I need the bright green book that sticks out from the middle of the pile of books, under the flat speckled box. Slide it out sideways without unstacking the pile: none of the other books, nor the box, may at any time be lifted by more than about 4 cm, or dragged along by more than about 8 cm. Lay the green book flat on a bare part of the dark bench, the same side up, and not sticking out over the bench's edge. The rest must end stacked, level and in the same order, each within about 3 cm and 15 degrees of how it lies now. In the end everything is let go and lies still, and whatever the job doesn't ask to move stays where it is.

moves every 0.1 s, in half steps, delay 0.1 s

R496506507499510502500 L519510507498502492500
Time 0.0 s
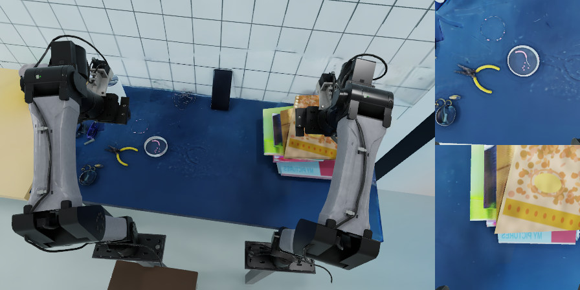C558 R573638351505590544600497494092 L431640361510589545599493493092

R494514514497518505500 L538520516494504485500
R490522524498530509500 L562532526491506476493
R491526532497538511500 L579540535490506467493
R493522531498538509500 L574534532492504467500
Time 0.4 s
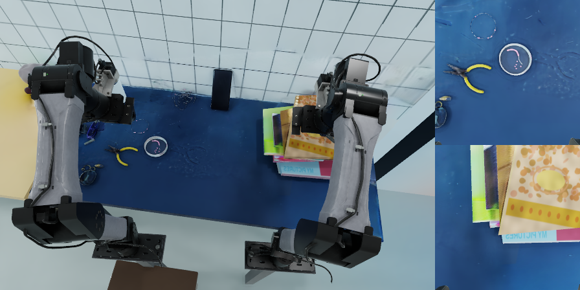C558 R571641353506591542599499487092 L436644362515590542599488490088

R495520533498542509500 L577532534492502465495
R495522533498544509500 L582530537493504462495
R496520530500540508500 L577528534494504464500
R496522530500542508500 L581530535491504463495
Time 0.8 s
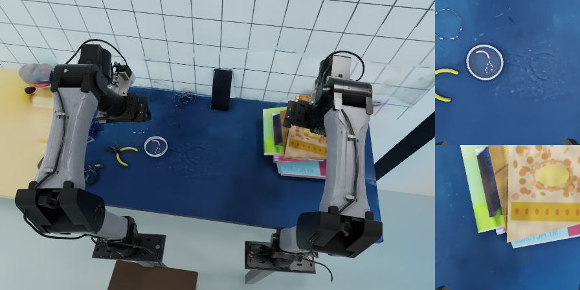C558 R569645357509592538595504469092 L447652367530589535595472488082

R494524531499544511500 L585528535491504463495
R494520529498542509500 L580526533492504465500
R494522531498542509500 L582530532491504463500
R493520531500544508500 L584530532491504461500
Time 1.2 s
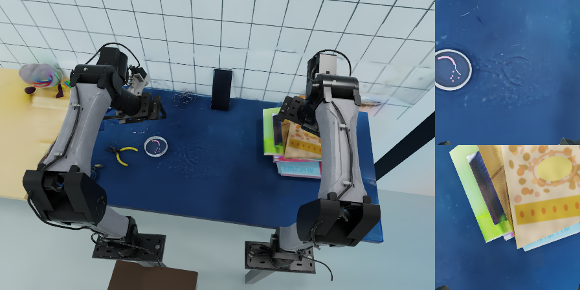C558 R567650361511594533588507452092 L457658371543585530590459488077

R494514529502540508500 L579526529491506463500
R494514531502542508500 L584526532491506461491
R495512533502544508500 L589528532491506461491
R495508533502540506500 L583524528491506463495
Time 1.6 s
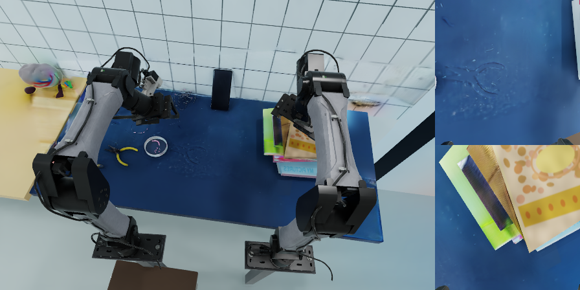C558 R565654363512595529579509439092 L467663375554580525584447489071

R494506535504542507500 L585526527491506461495
R494504535504544507500 L588524529490506459495
R494504531504540507500 L581522526491506463500
R493506531502542506500 L585524527489508462500
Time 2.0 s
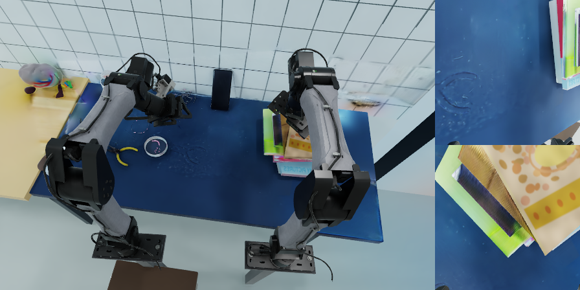C558 R563658368513596525564511424092 L479670379567572519574433490064

R490510530500544506500 L589524528488508460500
R491508528500540506500 L582520524491508463500
R492512523498540507500 L585524521489508462491
R494514521498542507500 L586522523490508459491
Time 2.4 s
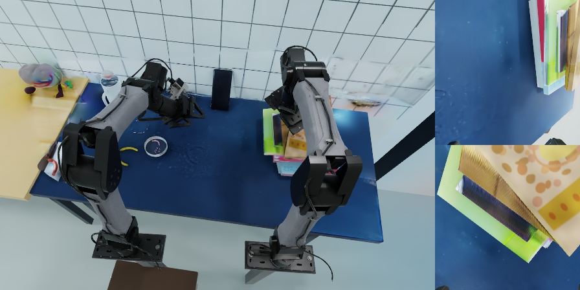C558 R561661373513596523549514414092 L490676382577563514564423492060

R493510519497538505500 L580518523491508461495
R491514519495540506500 L584522523489510462495
R489514520494542508500 L586520525488510460500
R492514515493538506500 L579516521491510461500
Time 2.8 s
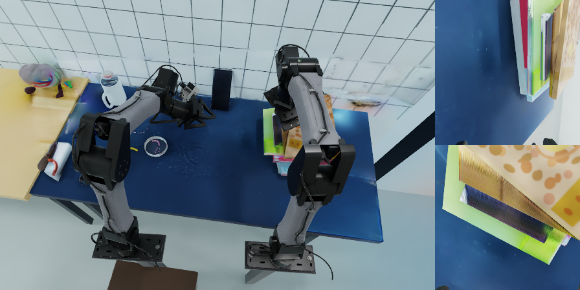C558 R559664378513597521534516407092 L500682386584553510553416494052

R491518511492540507500 L583518519491510461495
R487518506490538507500 L578516519491510461500
R488516508490536507500 L576514517491510463500
R491510498491528505500 L555506509492510471500
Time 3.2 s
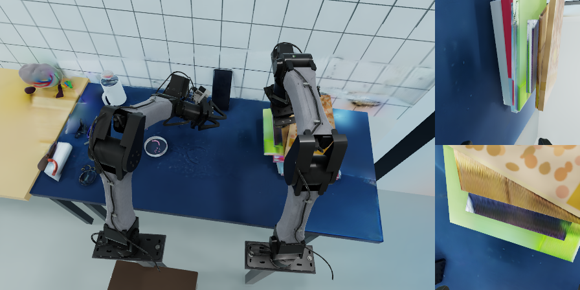C558 R557668383512598518515517402092 L513688390592538505539408498047

R491510492491524505500 L545502505495508474500
R491508490489520505500 L541498505495508476500
R490508495489518505500 L543502504495510476500
R488510495489516505500 L539510499494510481500
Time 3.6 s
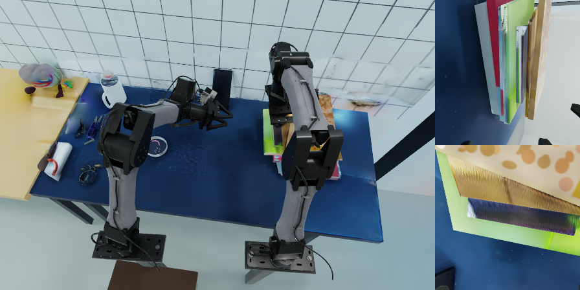C558 R556669385512598517504517401092 L519690392595530503530405500047

R488510489489514505500 L535508498495510483500
R488508487489512505500 L529502500495508485500
R488506487489512505500 L527500498497508484500
R486506489489510505500 L527500498498508486500
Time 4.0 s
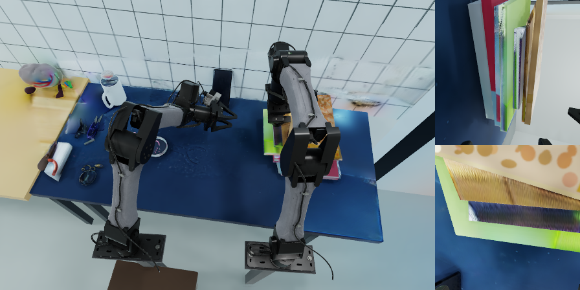C558 R556670386512598516498516401092 L522692393597526502526403502047

R486508489489510505500 L529502498498510486500
R487506485488508503500 L524502495497510488500
R489504482488506503500 L517498495497508490500
R491502482490502503500 L513492496500508492500
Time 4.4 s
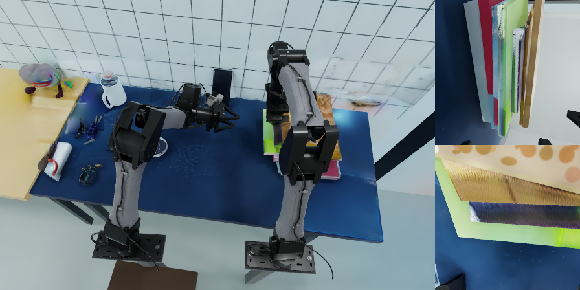C558 R555671387512598515494516401092 L524693393597522501522403504047

R491502482490502503500 L512488497502508493500
R491502482490502503500 L511492495502508493500
R491502484490500503500 L511492495502508493500
R494502487492500502500 L512494497503506495500
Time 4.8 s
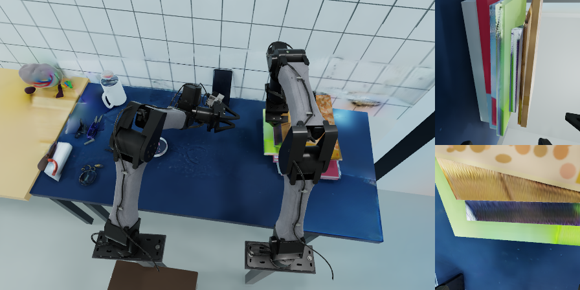C558 R554670386511599513493514401092 L525693393598521499521402503047

R498502492 L508496498
R501502496 L504496501
L501496502
hold
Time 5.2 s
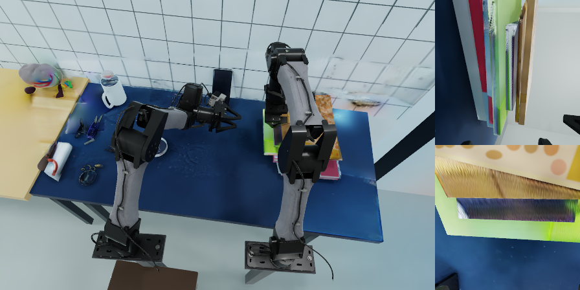C558 R554671385510599510493511401092 L526692392598519498519402502047

hold
hold
R502516506498500492500 L518510499499500498495
R503530510494502487500 L538520495499500496495
R506550515490504480500 L564530492498500494500
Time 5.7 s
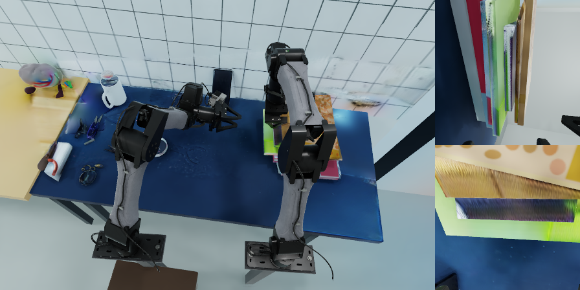C558 R553672385510599509493510401092 L527692392598518497518402502044

R510562520488504472500 L578534490500498492500
R516550518492504473500 L569522501502494493500
R518548513491504476500 L565516510504490491500
R522544510492502479500 L559508518505488490500
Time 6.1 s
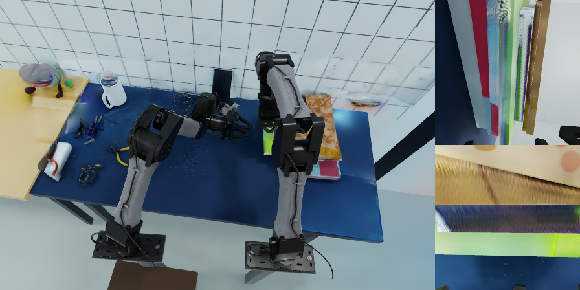C558 R552682386518598500493502400092 L539699387598515491516401505042

R521546508492502481500 L556508519508486491500
R518538505494502485500 L542508515505488494500
R516532506499500488500 L536502517505488496500
R512530505501500489500 L533496520505486496500
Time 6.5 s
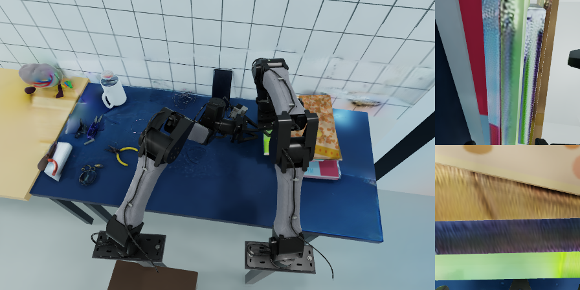C558 R554688386523597495492496400092 L547702386599511491512401504042

R512534505502500491500 L531494520504486499500
R511532503502500491500 L528498517502488501500
R512526505502500491500 L520502517502488501500
R512518505502500491500 L516506518501488502494
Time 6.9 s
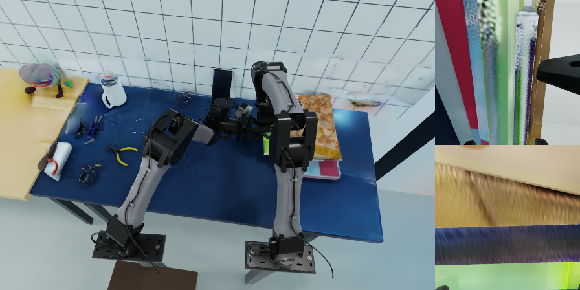C558 R554692386523597494492496400092 L552701387599510492510400502042

R511514503502500491500 L513510517499488502494
R511514501502500491500 L517510516501488502500
R511516501502500491500 L521508515501490502500
R510514499502500491500 L515504514501490502500
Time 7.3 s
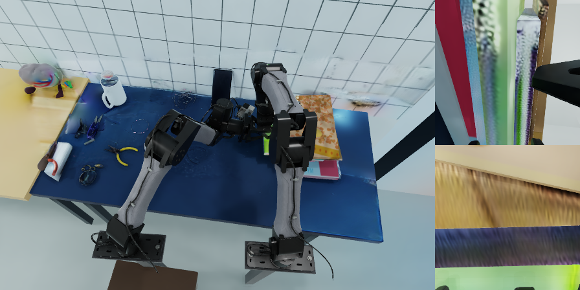C558 R554692387523597495492497400092 L554701387599510493510401503037

R511510501502500491500 L509504516501490502500
R510508499502500491500 L503506516501488504500
R510506499502500491500 L501506516501488504500
R510504499500500494500 L501506516501488504500
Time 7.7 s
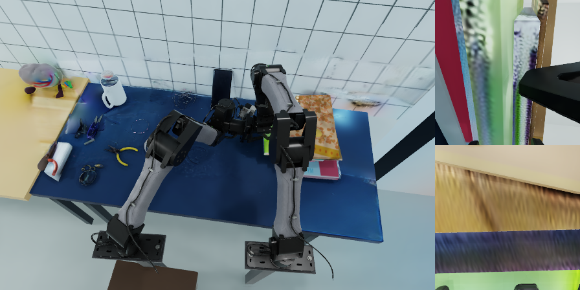C558 R554694387524597495492497400092 L555701387599509493510401503037

R507498502 L501506516501490502500
R505496503 L500506513501492502500
R502496501 L500504508
L499504504
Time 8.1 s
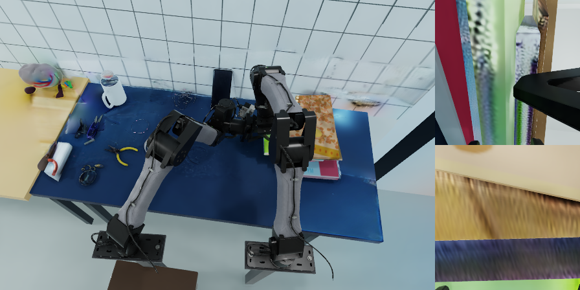C558 R555694387527596495492497400092 L556702388599510496510401502037

hold
hold
hold
hold
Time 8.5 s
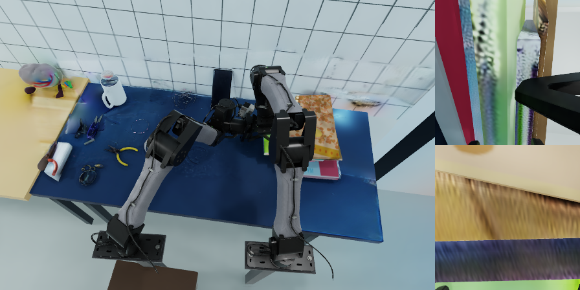C558 R555694387527596495492497400092 L556702389599510498511401502037

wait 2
R504504499 L501504498497500490464
R506512500 L502506499499500482464
R510518499 L502506499498500480485
R514524498 L501508498495500483487
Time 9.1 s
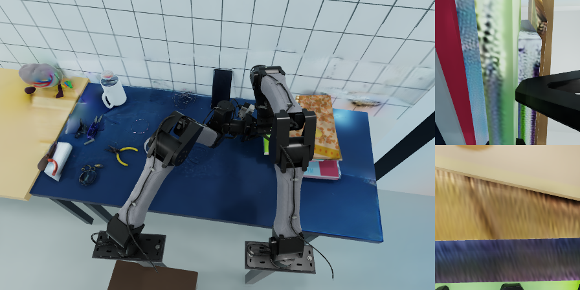C558 R555695387527596495492497400092 L556702389600505498505400500014

R516520497 L481504508493500490488
R518518497 L462504519493500496488
R518518497 L448506528493502498490
R520518496 L436506531494502500490
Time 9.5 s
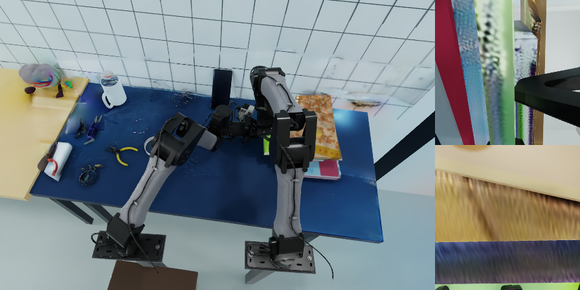C558 R555695387527596496492499400092 L556702389600500498500400500013

R518518497 L426506532494502500490
R520518496 L418506532494502500490
R520518496 L411506530494502500490
R522518496 L405506532494500500490
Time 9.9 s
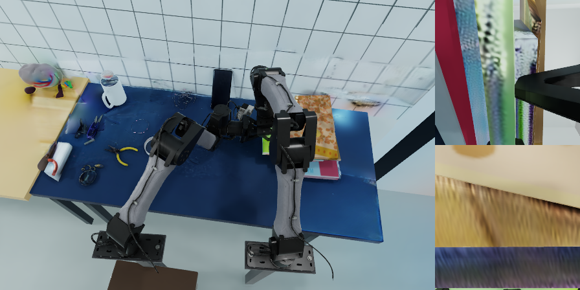C558 R555695387525597497492499400092 L555702389600499496499400500013

R524516495 L399506532492498502490
R526516497496500495500 L393506533492498502490
R528516496496500493500 L387504535492498502490
R530514497495500491500 L382504537493498504490
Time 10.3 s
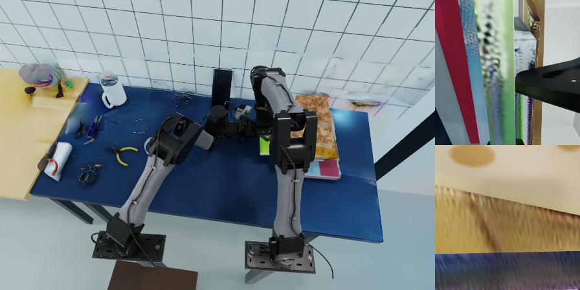C558 R554695387523597497492499400092 L552702389600498496498400500013

R500500500500500500500 L500500500500500500490
L500500500
L497500505
L493500510
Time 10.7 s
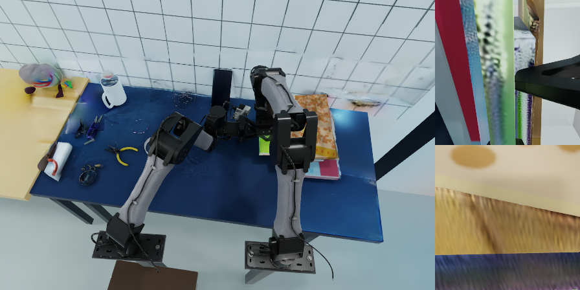C558 R553695387522597497493499400092 L552702389600498496498400500013

R520508498498500492500 L477500515497498503490
R539514497497502488500 L457504525493498504490
R537514498497502488500 L441502534493498504490
R536514496497502488500 L426504540493498504490
R537514498495502489500 L416504541493498504490
R537514498495502489500 L406504542493498504490
R537514498495502489500 L396504543493498504490
R537514498495502489500 L388504543493498504490
R537514498495502489500 L377504542493498504490
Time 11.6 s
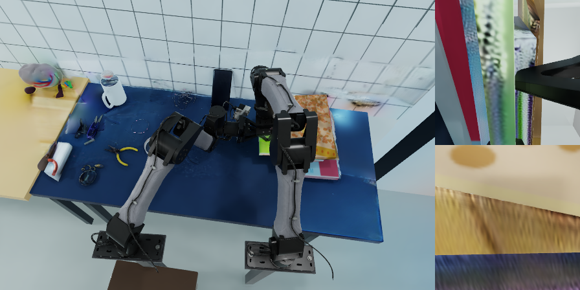C558 R553695387522598498493499400092 L551702389600497496497400500013

R539512497496502487500 L373504542493498504490
R539512497495502485500 L373504542492496507490
R541512496495502485500 L373502542492494507490
R543512496495502485500 L373502542492494507490
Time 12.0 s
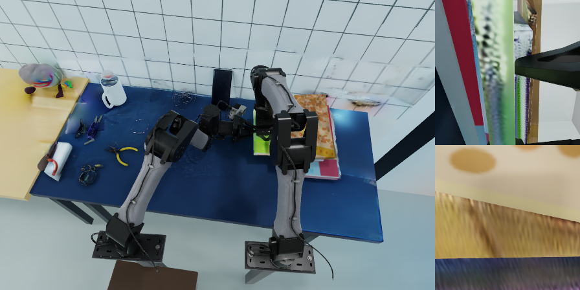C558 R553695387520598498493500400092 L545702389600497493497400500013

R543514496494502485500 L373502542493492504490
R500500500500500500500 L500500500500500500490
L500500500500500500490
L498500507
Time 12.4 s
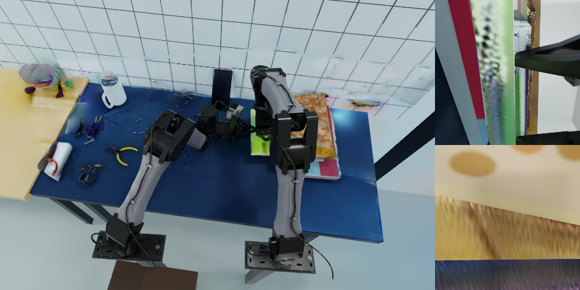C558 R552695387520598498494499400092 L544703389600497494497400500013

L491500511
R532506497497502490500 L479500514497496503490
R560512493495504483500 L466502520491492505490
R575512493495504483500 L453502526491492505490
R587514491495504483500 L441502532493494504490
R587514491493504483500 L431502535493494504490
R581514491492502481500 L422502540493492504490
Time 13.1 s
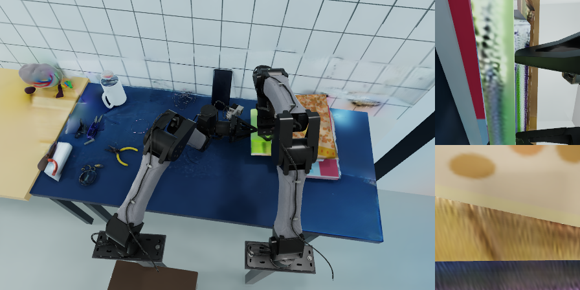C558 R555695387519598499493500400092 L544703389600497494497400500013

R566514491492502481500 L412502542493492504490
R555514490492502481500 L402502543493492504490
R546514493492502481500 L394502544493494504490
R540514493492502481500 L384502544493494504490
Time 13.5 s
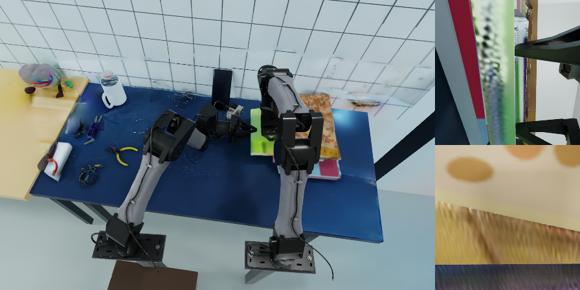C558 R557695387519598499493500400092 L544702389600497493497400500013

R533514492492502481500 L373502543493494504490
R527514494492502481500 L362502542493494504490
R523514493492502481500 L366502541491492505490
R517514495493502483500 L376502538491490505490
R510514493492502486500 L394502531491490505490
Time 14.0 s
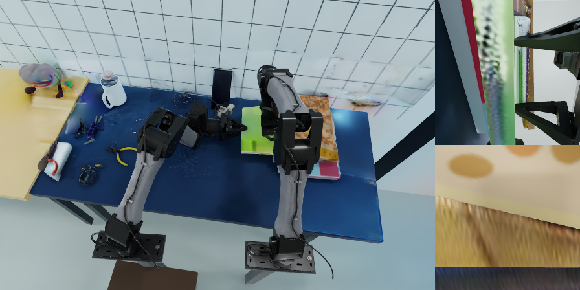C558 R558695387521598499493500400092 L534703391600497492497400500013

R507514494492502488500 L405500524491490505490
R504514493493502490500 L404500522493490504490
R502512493493502490500 L399500519493490504490
R502508493491502492500 L398500513493492504490
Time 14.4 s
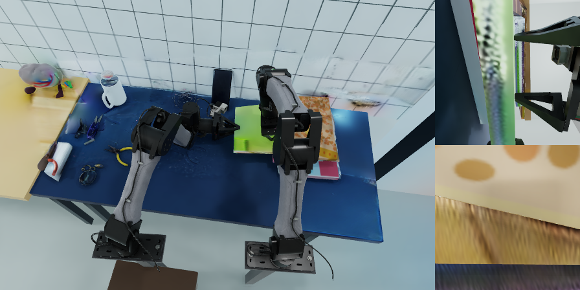C558 R558695387524597499492501400092 L527703391600498493498400500013

R504504493491500492500 L396498508493492504490
R502500493491500492500 L399498503492492502490
R500496492491500492500 L401496498492494502490
R493492492492500494500 L409506489493496510490
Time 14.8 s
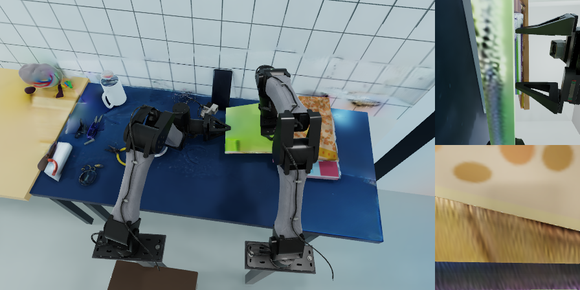C558 R558695388524597499492501400092 L517704391600498496499400503013

R486488494492500494500 L417512481499498519490
R474476497495500497500 L449504475507502529490
R468470497 L468514468507506538490
R467468493498500501500 L479520471506508542490
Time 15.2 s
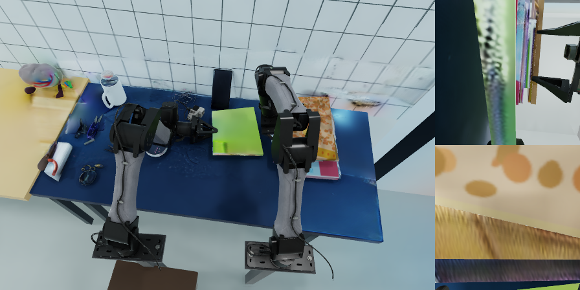C558 R558693388527596498491500400092 L506709391599511500511401504013

R470466490501498504500 L483524478505508546490
R474456489508498506500 L487522477500504544514
R476440488515498510500 L486530475501500546500
R475424485520498513500 L488528474501498537514
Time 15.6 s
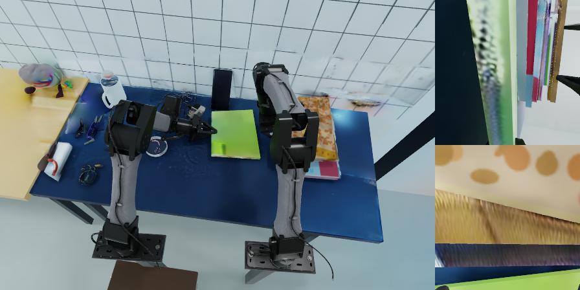C558 R557692387527596498492500400092 L505711391597526498526403501020

R472412489528498517500 L496492480500504523500
R468412491530496518500 L492484481498502515500
R466420489531496520500 L487480483497502511500
R466428485531496520500 L471478486497502511500
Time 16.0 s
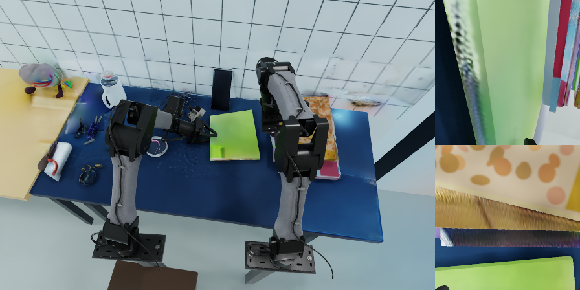C558 R556683384524597507492509401092 L504715390593537499537407499028

R466430485531494520500 L455476488497502511500
R468430482531494520500 L440468488497502511507
R470430482533494521500 L428462490497500511507
R472446489526494517500 L433434491496498509512
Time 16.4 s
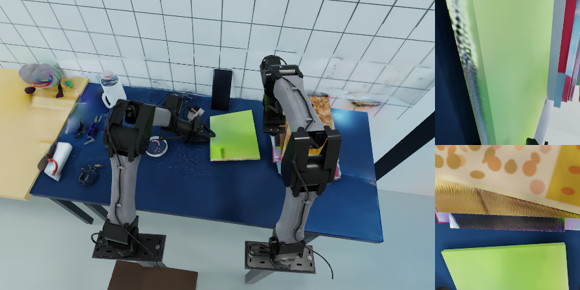C558 R555675379519596519492521403092 L499714390591542498541409498034

R475460501519494515500 L445412489498500509508
R476472511514494513500 L463394486500502506505
R478480511510494512500 L477386486501504502511
R479480508509494510500 L485394484499504498510
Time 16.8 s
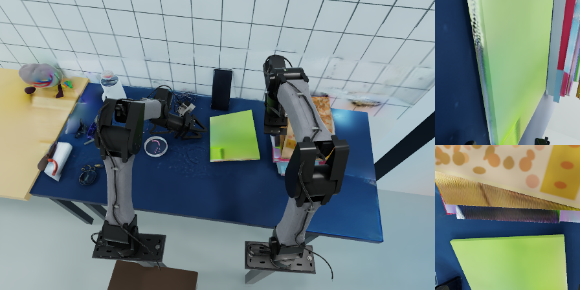C558 R554672378517596523491525403092 L493707391589546499546411499044

R479480506507494510500 L484410482498502499505
R483480505509496508500 L486422481
R487480504508498506500 L488428481
R491482505507498502500 L489428484
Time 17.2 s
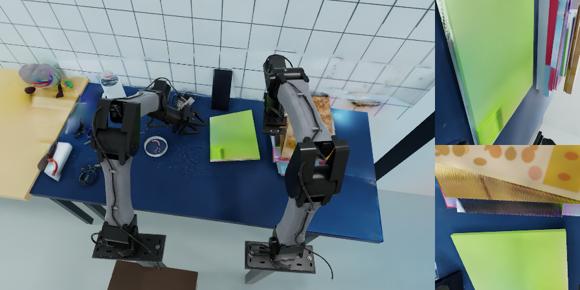C558 R553671378513596525492526404092 L492700391588547497547412499052

R495488504 L490428486
R497496503 L490430488
R499498502 L488430489
R499496504 L488430489
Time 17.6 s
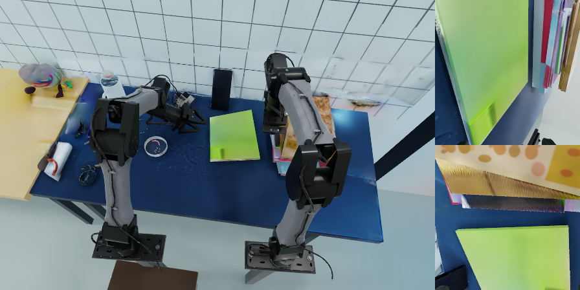C558 R552670378512596526492527404092 L492697390588547497547412500052

R499496502 L488434489
R499496502 L490440488
L492446488
L492448488
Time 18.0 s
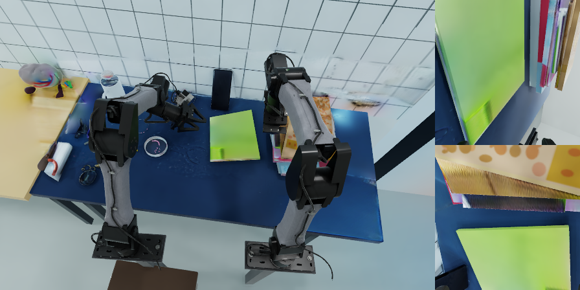C558 R552670379512596527492528404092 L492695391588547496547412500052

L491448490
L491448490
L493452492503500495500
L498466492
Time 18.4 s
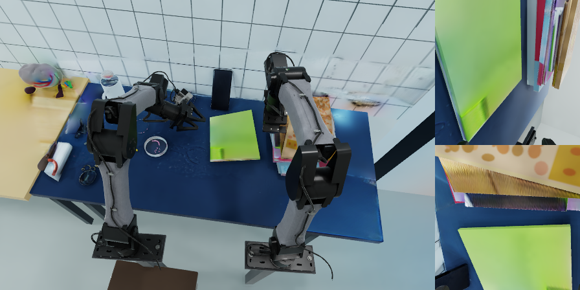C558 R552670379512595527492528404092 L491692390588547497547412499052

L500484494
L503500495
L503502497
hold
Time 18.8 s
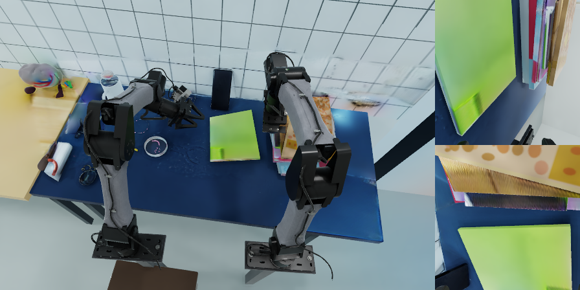C558 R552670379512595527492528404092 L490688389588547498547412499052

hold
L502504501
L501506502
L501506502
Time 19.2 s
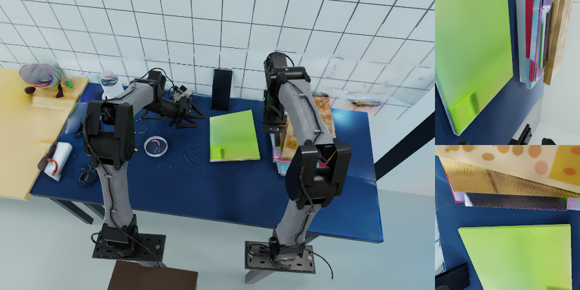C558 R552670379512595527492528404092 L491688389589545497545411499052

L501508502
L501506502
L501506502
L501506502
L501506502
L501506502
L501506502
L501506502
L500506500
L500506500
L500504500
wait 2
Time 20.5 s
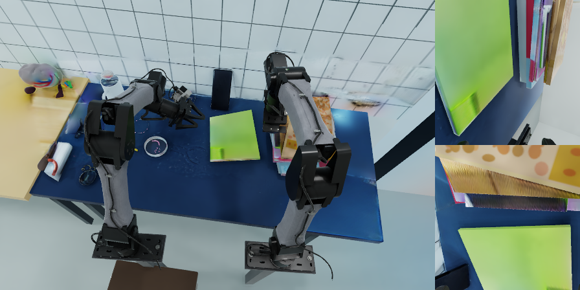C558 R552670379512595527492528404092 L491688389589545497545411499052

done
